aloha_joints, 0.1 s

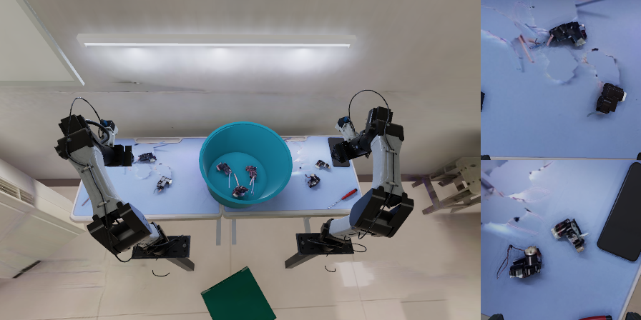R joints -19 83 79 -71 -13 -38, 292 -373 198, 31 13 -94, 35 -94 -1, 78. L joints 32 77 83 -77 12 28, 251 431 237, 37 -1 -93, 4 -100 2, 92. Camera -175 41 991, 49 -3 -87, -2 -100 2
[0.567, 1.350, 1.444, -1.340, 0.206, 0.497, 1.00, -0.335, 1.447, 1.378, -1.246, -0.225, -0.665, 0.85]

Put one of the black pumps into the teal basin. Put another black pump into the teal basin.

[0.685, 1.380, 1.377, -1.277, 0.255, 0.674, 1.00, -0.355, 1.513, 1.315, -1.178, -0.256, -0.870, 0.84]
